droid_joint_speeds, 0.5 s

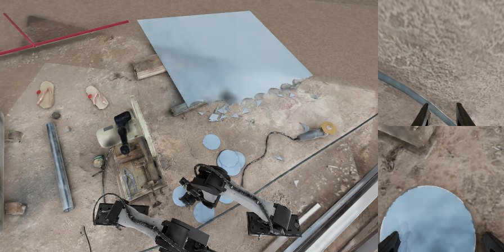R joints 65 173 64 57 0 12, 174 59 20, 26 56 -79, 81 -57 -13, 93. L joints -109 151 62 -3 0 0, -102 15 71, 1 2 -100, -95 32 0, 31. Camera -111 44 1224, 52 1 -85, 5 -100 2

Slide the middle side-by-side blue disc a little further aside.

[0.12, 0.00, 0.03, -0.02, 0.07, 0.08, 0.00, 0.00, 0.00, 0.00, 0.00, 0.00, 0.00, 0.66]
